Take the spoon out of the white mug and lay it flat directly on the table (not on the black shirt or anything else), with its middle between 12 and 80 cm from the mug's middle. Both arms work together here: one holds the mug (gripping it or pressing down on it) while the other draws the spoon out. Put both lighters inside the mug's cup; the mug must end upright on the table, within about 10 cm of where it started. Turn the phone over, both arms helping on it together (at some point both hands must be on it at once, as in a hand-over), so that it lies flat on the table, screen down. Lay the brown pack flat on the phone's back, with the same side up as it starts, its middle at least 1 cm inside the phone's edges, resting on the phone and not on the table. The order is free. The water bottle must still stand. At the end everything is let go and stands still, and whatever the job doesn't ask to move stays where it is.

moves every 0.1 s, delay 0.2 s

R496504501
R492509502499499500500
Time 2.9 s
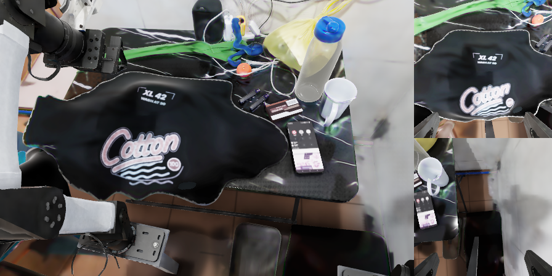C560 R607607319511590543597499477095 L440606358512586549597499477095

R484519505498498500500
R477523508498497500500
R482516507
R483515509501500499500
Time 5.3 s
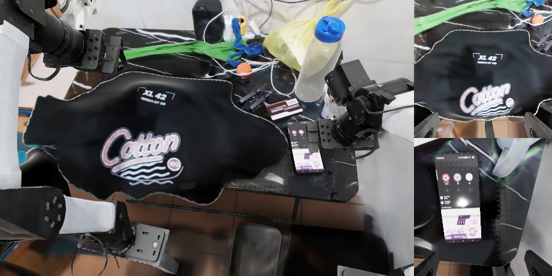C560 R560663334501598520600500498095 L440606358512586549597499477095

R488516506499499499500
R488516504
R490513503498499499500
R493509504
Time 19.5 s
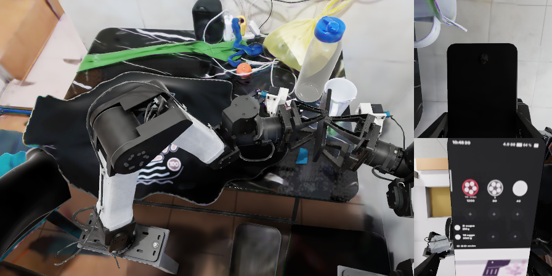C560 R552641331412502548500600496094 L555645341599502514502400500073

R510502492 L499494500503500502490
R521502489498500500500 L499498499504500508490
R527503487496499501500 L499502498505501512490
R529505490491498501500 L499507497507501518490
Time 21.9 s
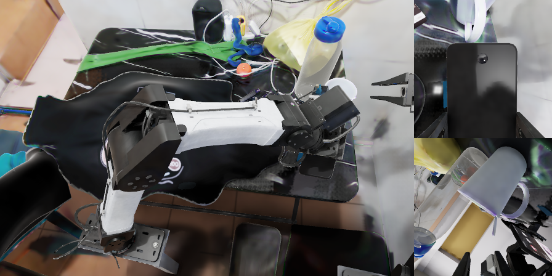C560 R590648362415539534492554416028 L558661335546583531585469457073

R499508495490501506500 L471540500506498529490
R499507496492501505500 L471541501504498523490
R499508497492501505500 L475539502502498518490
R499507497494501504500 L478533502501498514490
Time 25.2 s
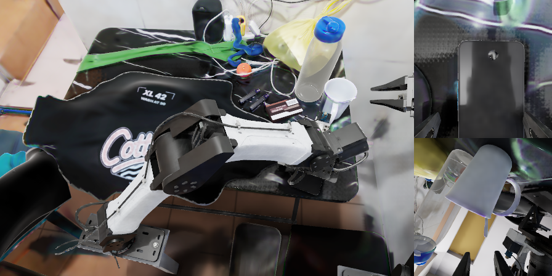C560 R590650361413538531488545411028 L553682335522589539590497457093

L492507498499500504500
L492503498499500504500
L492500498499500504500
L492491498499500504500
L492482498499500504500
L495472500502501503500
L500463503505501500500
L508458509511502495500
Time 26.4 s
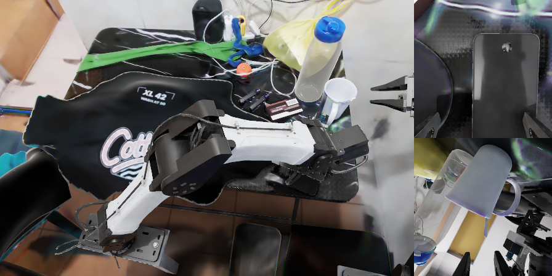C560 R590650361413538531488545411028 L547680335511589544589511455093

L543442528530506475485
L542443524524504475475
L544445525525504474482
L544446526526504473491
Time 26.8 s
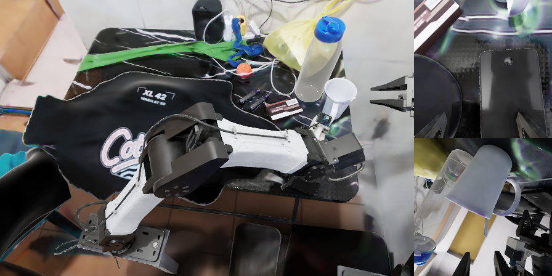C560 R590650361413538531488545411027 L549678340517579559586517452070

L543451526527504473483
L543452525526504473483
L543453523524504474491
L538455518519503476500
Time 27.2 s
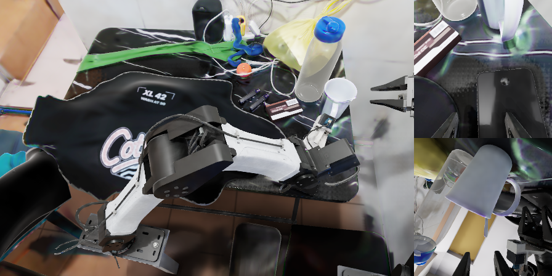C560 R590650361413538531488545411027 L552678345526565571585520451046

L534460516517502478500
L531463514515501480500
L530465514515501480500
L528465513514501481500
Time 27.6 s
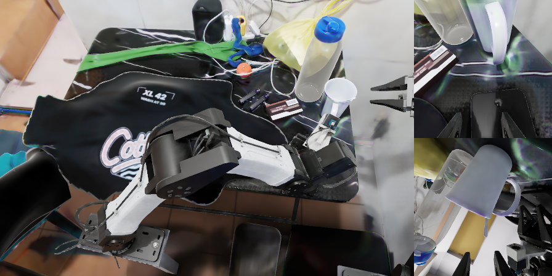C560 R590650361413538531488545411027 L557676348534554577584520450045

L526465512514501481500
L526463512513501481500
L524462511511501481500
L522461509509501482500
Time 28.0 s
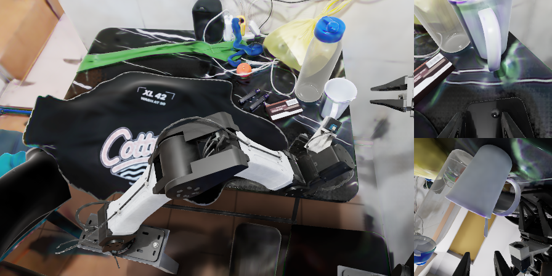C560 R590650361413538531488545411027 L559678350536546581584522450045

L520461508507500483500
L519461507506500483500
L518463507505499484500
L518463506505499484500
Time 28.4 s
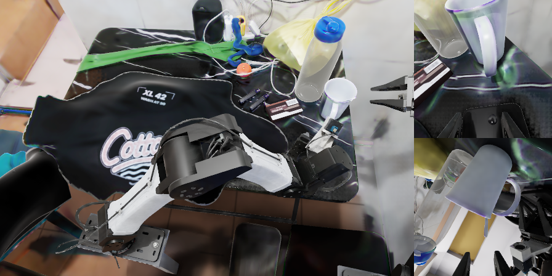C560 R590650361413538531488545411027 L560677350538543582583522449045

L517465506505499485500
L516467505504500486500
L514470504503500488500
L511475503503500490500
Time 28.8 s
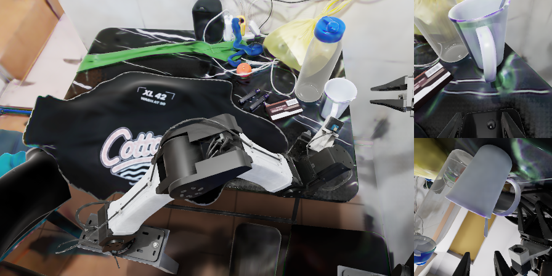C560 R590650361413538531488545411027 L562674351540539583585519450045

L508481502502500493500
L505485501501500495500
L503490500
L501494500
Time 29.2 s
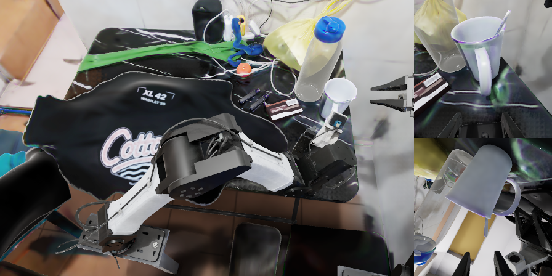C560 R590650361413538531488545411027 L564669352543534584586514451045

hold
L499503500
L499504499
L499504499
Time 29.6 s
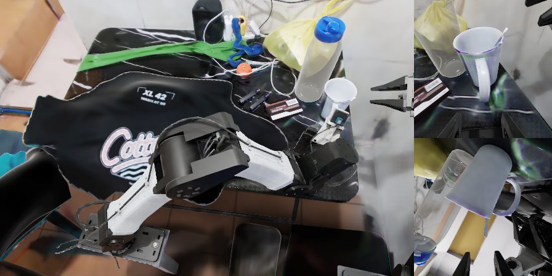C560 R590650361413538531488545411027 L565667352543533584586512451045

L499503499
L499503500
L499503500
L499503499
L499503499
L499503499
L499503500
L499503500
L500502499
L500502499
R494503500 L503504504
R489506501 L506505510500501500500
R482510502 L511507515500502501500
R476509505 L513512520
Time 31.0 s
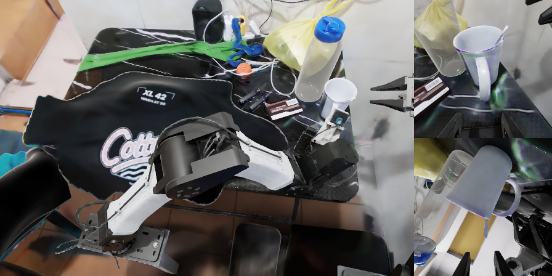C560 R590652360413538532487544411027 L565667352544533584586512450045

R478505508 L510519520500502503500
R484501510 L507523516499502504500
R491499510503502500500 L505522511499502504500
R494499507502502501500 L506516508500502502500
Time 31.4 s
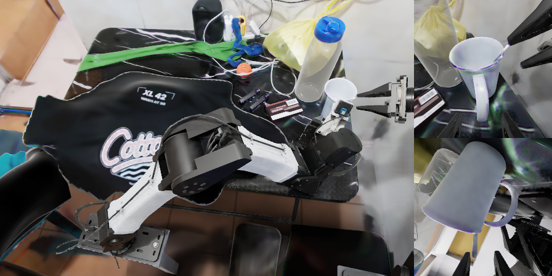C560 R583656361413539530489543410027 L568667357544533584586511450045

R495497505 L504514505
R496496504 L503514504
R496495502 L502514504
R496495501 L502513504
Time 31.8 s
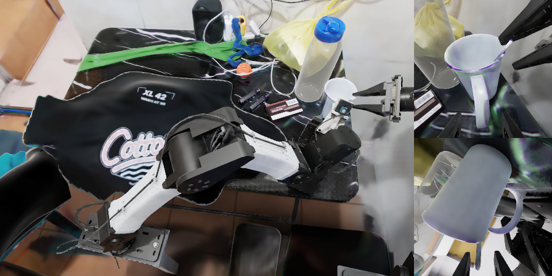C560 R582657362414539532487544411027 L569668358545533583585512449045

R496495501 L502512504
R496495500 L502512504
R497495500501500501473 L501511503500501502484
R498496500501500501473 L501506502500501501484
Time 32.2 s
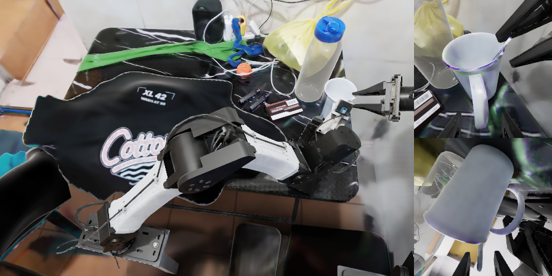C560 R581656363413539532487544411027 L569669359545533583585512449045

R499498500501500500490 L501500501500500500491
L502498500
L501498500
hold
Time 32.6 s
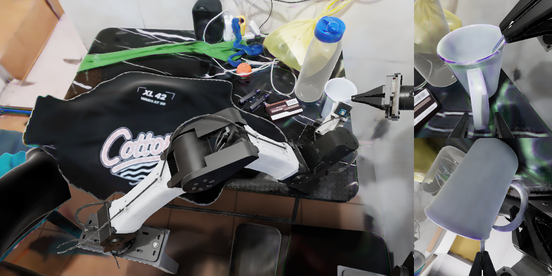C560 R581655363413538532487545412004 L570671360545534583585513448029

L499502499500500500481
L499502499500500500481
L499502499500500500490
L499502499
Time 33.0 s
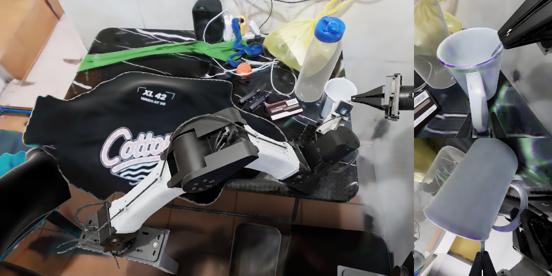C560 R581655363413538532487545412004 L570671360545534583585513448014

L499502499
L499502499
L499502499499500500506
L499502499
R501493500 L499502499
R501486499 L499502499
R502472498 L499502499
R504460498 L499502499
R505451498 L499502499
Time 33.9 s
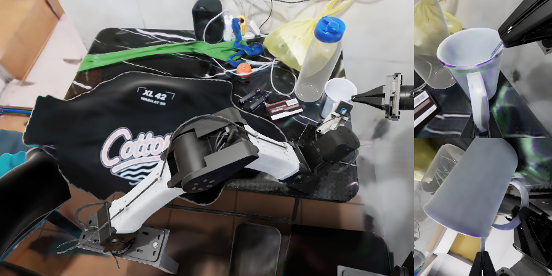C560 R581653362413538532487544411004 L570671360545534583585512448014

R506450495 L499502499
R505453493 L499502499
R505455492497500501497 L499502499
R506463492496500501497 L499502499
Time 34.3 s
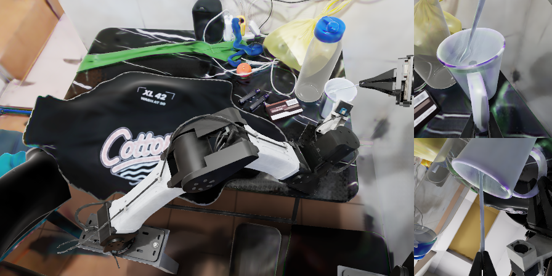C560 R581637363413538532488548413004 L570671360545533583585512449014

R506469492497500501497 L499502499
R504483493496500501497 L499502499
R503493494496500501497 L499502500
R503499496497501501497 L499502499
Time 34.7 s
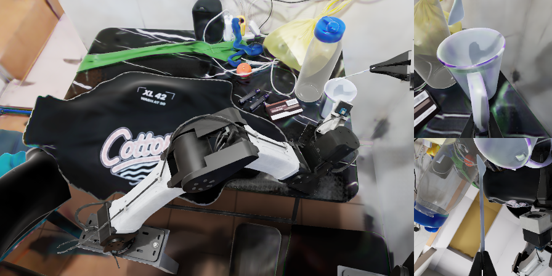C560 R582627362413538532489547413004 L570671360545533583585512449014

R504500498
R505500499 L499502499500500502532
R505500499 L499502500500500502532
R504500499 L500499500501500500518
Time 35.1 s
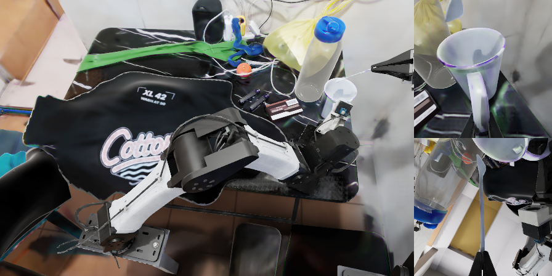C560 R582626361413538531488545412004 L570671359545534582585512448027

R502500500 L502494502
L503493501
L503493502
L503493502
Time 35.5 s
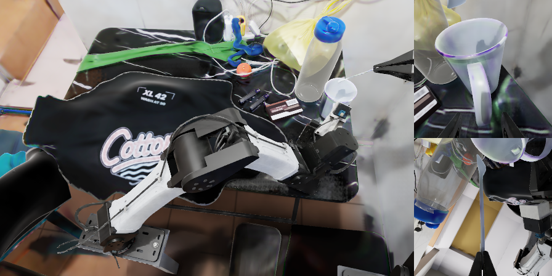C560 R582626360413538532487545411004 L569673359545536582584514448045

L502494502
L502495501
L501497501
L498493496
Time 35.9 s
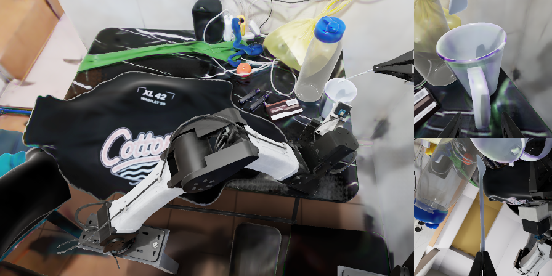C560 R582626360413538532487545411004 L569672359545534582585512448045

L496489492
L492476486499500501500
L489462482
L492456483499500499500
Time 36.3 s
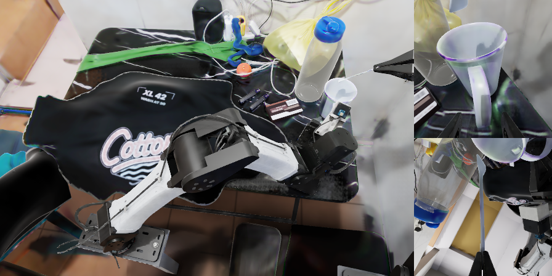C560 R583626361413538532487545412004 L568673359545536582584514448045

L494449486498500499500
L492454488496500502500
L489456488494501505500
L493464490495501503500
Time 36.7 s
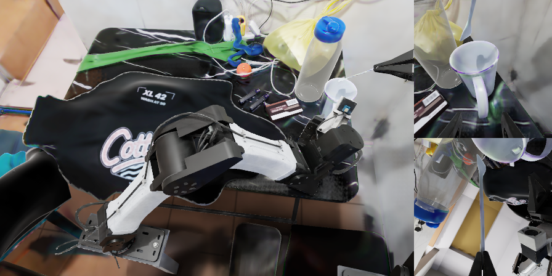C560 R583626361413538532487545412004 L567660354546536581584513447045

L494459489493502503500
L494456489492503504500
L492454488490504505500
L484454482489505504500
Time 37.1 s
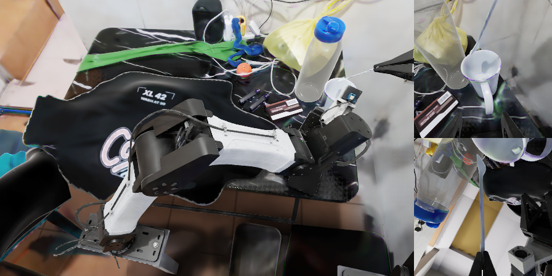C560 R583626361413538532487545412004 L565651353545542579582515445045

L474460476488505505500
L471471476489505506500
R498498500501499499497 L466482474489505507505
R495496500501499498497 L461492471488505508505
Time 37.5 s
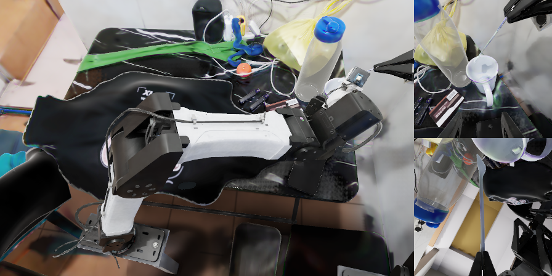C560 R583626361413538532487545412004 L561637349546550573580513441045

R494495500501499497497 L460499471488505508500
R486490501503498493497 L458507483487505509507
R477483502506496489497 L457514495486506509507
R480482502507497490497 L467514498489505507500
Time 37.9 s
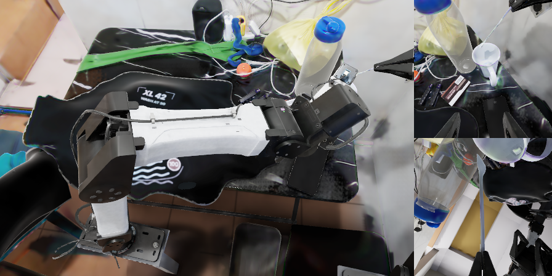C560 R582626361414539531488545411004 L551635342547559566576512436052

R479478502509497489497 L471517511490504507507
R481480503509498488497 L478518517491505506507
R477481504509497486497 L477522523490506506500
R481484504508498489497 L481517517492505505500
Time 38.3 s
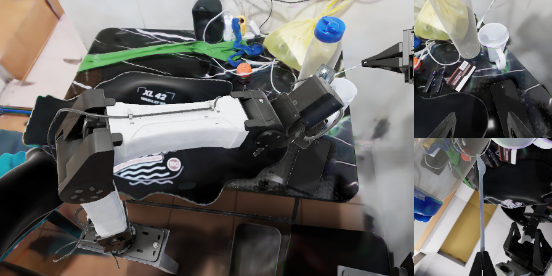C560 R574621361416546529498550413004 L543640346545568559573510433062

R483488502508498488497 L484519516492506505507
R486492500508499488497 L486522517491507505507
R484493499509498486497 L484529522490507506500
R486494498508498488497 L485528520491505506500
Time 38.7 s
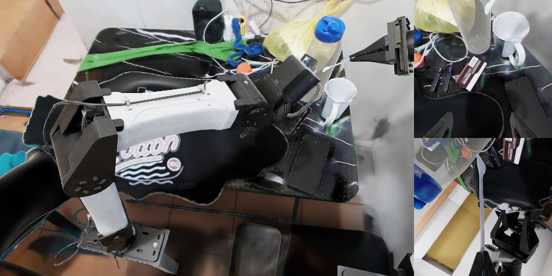C560 R567618361420554528507555416004 L537645354544573553571509430068

R488502494508498488497 L486526519491506505507
R492510491508498487497 L488523520491507504507
R492515489509498486497 L487524524491508505500
R493510493510497488497 L489518522492506504500
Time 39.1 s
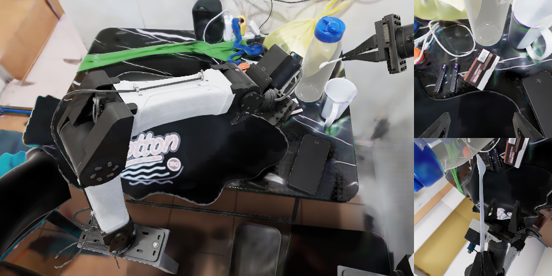C560 R562617358426560528516558420003 L532654363540579546568507427074

R495511492511497487497 L489517520492507504507
R496515491512496486497 L489517520491507504507
R496521486512496485497 L487520525491507504500
R497516491512496488497 L487519520491505504500
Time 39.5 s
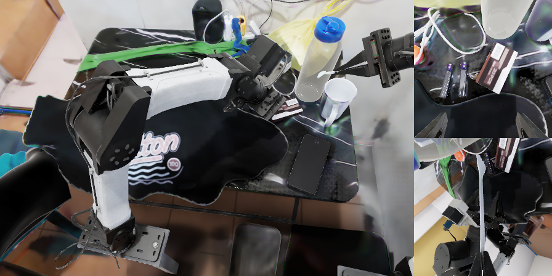C560 R559622353432567528526559423003 L528661372538584539566506425081

R497518490514496486497 L486521518491506504500
R496522488516495484497 L487520518490507504500
R495522488514495484497 L489517516491506503500
R494521487515495483497 L488515512492505503500
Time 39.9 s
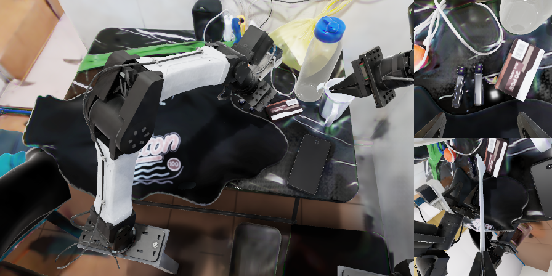C560 R556629346439573529537560429003 L524668382536587533563504422081

R496523489517495482497 L490512505492505503500
R497522490515496484497 L495507501493504502500
R499522490516496483497 L497504499494503501500
R500523491518496482497 L497503495495502501500
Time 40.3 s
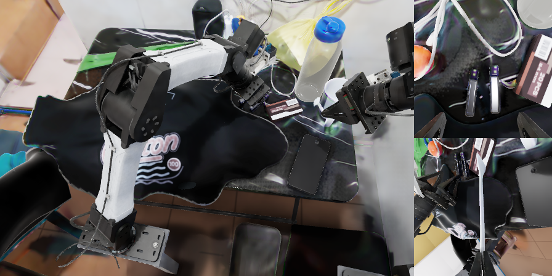C560 R552637337448580531552558437003 L521672388534590529561502420081

R500520493515497485497 L497502494495502500500
R505522493516496483497 L498502495496501500500
R511524496518496482497 L498502495496501500500
R511521497515497485497 L498502495496500500500
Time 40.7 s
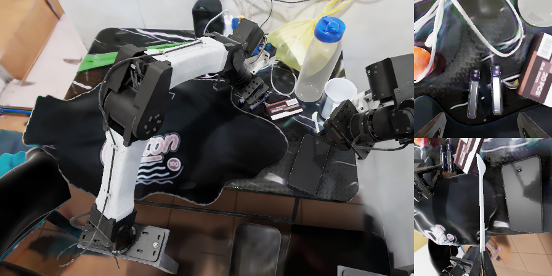C560 R551644330457583535563556446003 L520672387534590527559502420081

R516520498515496484497 L498501496496500500500
R521520501517496483497 L499501498
R519519500515496485497
R520521499515495485497
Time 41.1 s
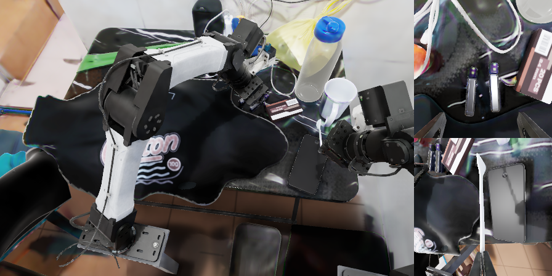C560 R554653325468585541574549455003 L520672386534591524559499419081

R519518502516495485497
R520519500515495485497
R515510504513497489497
R512506507512497490497
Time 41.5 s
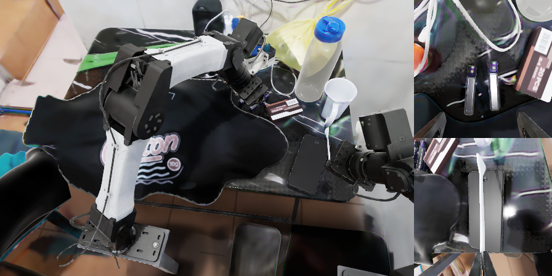C560 R560662320477586545583542463003 L520673386534591523559499419081

R511505508512498491497
R512508505511498491497
R511507503510499492497
R510505505509499494497
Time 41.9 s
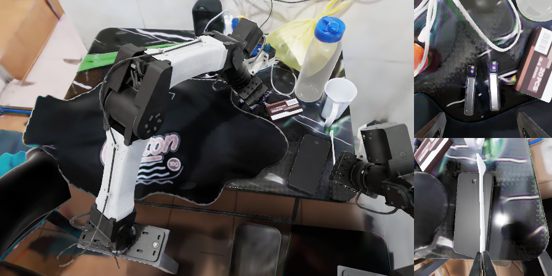C560 R563665318482585550587537468003 L520673386534591523559499419081

R508502506509499495497
R507502506508499495497
R507503505508500495497
R508504504508500495497
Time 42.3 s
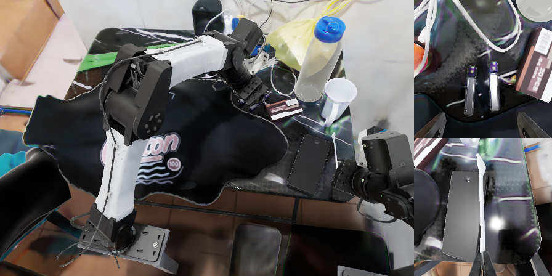C560 R564667317485584552590534472003 L520673386534591523559499419081

R508503505507501496497
R506500506506501497497
R504498508506501498497
R504498507506501498497
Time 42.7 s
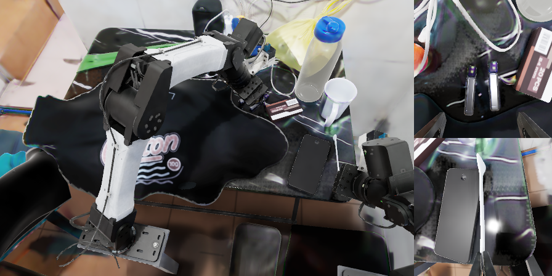C560 R565669316486583553591532474003 L520673386534591523559499419081

R504499507506501498497
R504499506505502498497
R503499505504502499497
R502497505503501499497
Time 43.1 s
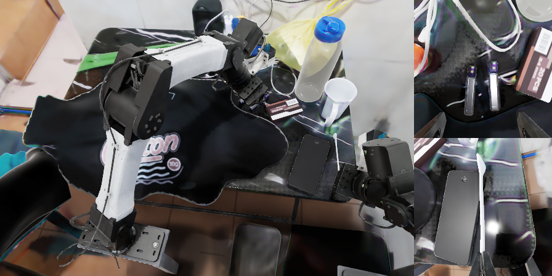C560 R566669317487583555592531474003 L520673386534591523559499419081

R501498503
hold
hold
hold
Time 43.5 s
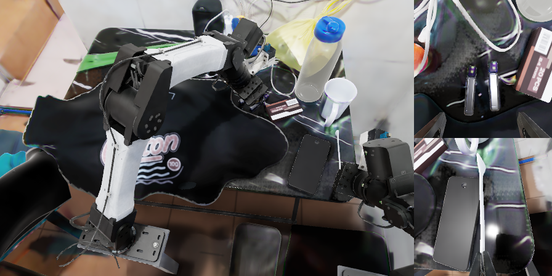C560 R566668318489581558592531475003 L520673386534591523559499419081

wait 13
R501507497 L500506500
R502513495 L501513500
R503520494 L501524499501501500500
R502521497 L500533498
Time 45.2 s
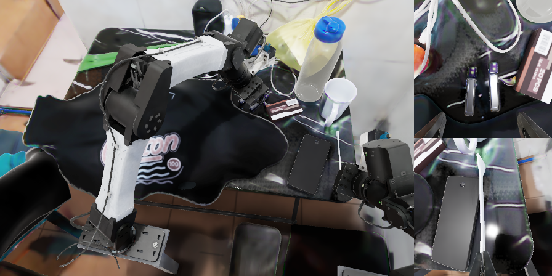C560 R567671317489582556592530474003 L520673387535591524559499419081

R499516503504500502497 L497534496
R498513506504500502497 L498529497
R498511503 L498519497
R498511500 L499513497
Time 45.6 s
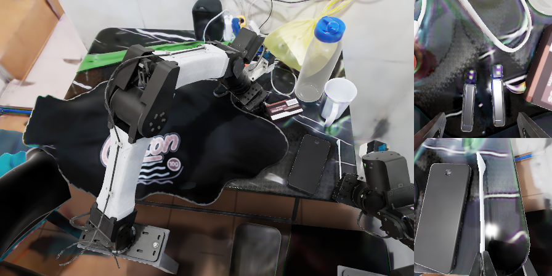C560 R568676316489581558592530474003 L520681387534591524559499419081

R498509498 L498510496
R499508497 L497509495
R499507496 L495509495
R499507496497500500497 L495510494498501502500
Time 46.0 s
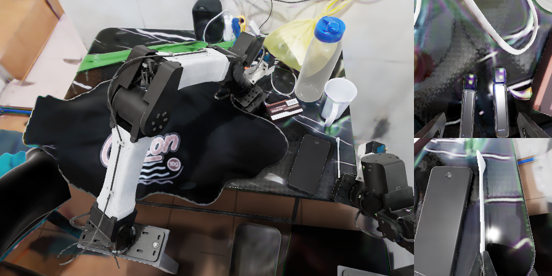C560 R568677317489579560592532475003 L521682388536590526559500419081

R499507496497500500497 L495508494498501502500
R499507496497500500497 L497505496
R500506495497500500527 L497504496498501502460
R500506494497500500527 L497503496498501502460
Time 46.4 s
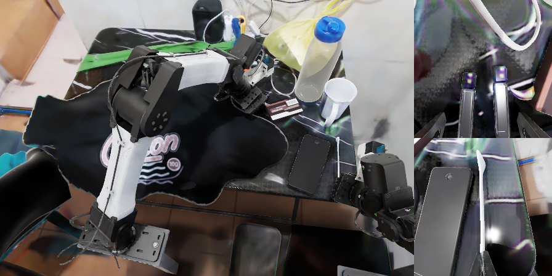C560 R568678317489579560591532475003 L521684388536590526559500419081

R500504496498500501518 L498504495498501501462
R499498502 L498503495498501501481
R498495505 L499503495497500500490
R498495505 L499503495497500500495
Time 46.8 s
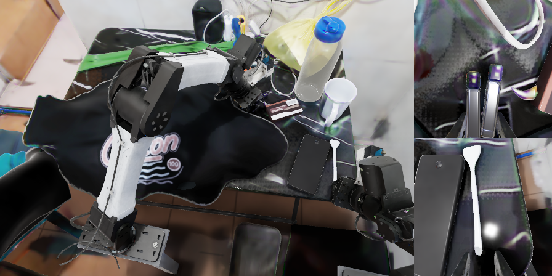C560 R568680315489582557592530474028 L520684388535590526559501419029

R499495505 L499503495497500500495
R499495505 L499503495497500500495
R499495505 L499503495498500500505
R499495504 L500502496
